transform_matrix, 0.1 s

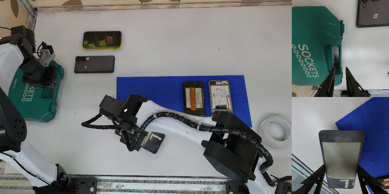R 181 70 47, 1 3 -100, 89 -45 0, 75. L 346 393 83, 0 0 -100, -4 -100 0, 27. Camera -1 -5 847, 36 7 -93, 2 -100 -6
right matrix: 0.446 0.895 0.009 0.181 0.895 -0.446 0.026 0.070 0.027 -0.003 -1.000 0.047; gripper: 0.075
left matrix: 0.999 -0.043 -0.002 0.346 -0.043 -0.999 0.003 0.393 -0.003 -0.003 -1.000 0.083; gripper: 0.027

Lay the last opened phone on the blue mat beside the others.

right matrix: 0.744 0.665 0.062 0.212 0.662 -0.747 0.065 0.048 0.090 -0.007 -0.996 0.079; gripper: 0.065
left matrix: 0.999 -0.042 -0.002 0.345 -0.042 -0.999 0.004 0.393 -0.002 -0.004 -1.000 0.083; gripper: 0.026
